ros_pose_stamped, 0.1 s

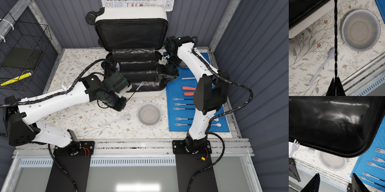R 308 -150 171, -9 33 -94, 12 -93 -33, 50. L 168 55 157, 18 -27 -95, -55 -83 13, 3. Camera -179 -47 827, 52 -1 -86, -1 -100 1
right_pose: {position: {x: 0.3084, y: -0.1503, z: 0.1713}, orientation: {x: -0.983, y: -0.068, z: 0.033, w: 0.168}}
right_gripper: {position: 0.0500}
left_pose: {position: {x: 0.1679, y: 0.0545, z: 0.1567}, orientation: {x: 0.948, y: -0.275, z: 0.124, w: 0.104}}
left_gripper: {position: 0.0031}

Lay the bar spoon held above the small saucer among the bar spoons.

right_pose: {position: {x: 0.2953, y: -0.1176, z: 0.1861}, orientation: {x: -0.987, y: 0.042, z: 0.030, w: 0.150}}
right_gripper: {position: 0.0504}
left_pose: {position: {x: 0.1410, y: 0.0296, z: 0.1546}, orientation: {x: 0.943, y: -0.283, z: 0.120, w: 0.127}}
left_gripper: {position: 0.0000}
